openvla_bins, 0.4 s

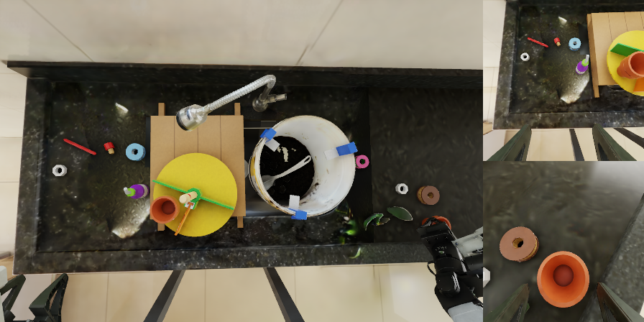R 569 203 658, 52 -34 79, 58 82 -3, 77. L -344 207 393, -5 -50 87, 100 1 6, 69. Camera 692, 6 -8 -99

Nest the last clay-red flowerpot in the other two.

133 125 136 128 128 128 213 128 128 128 128 128 128 189
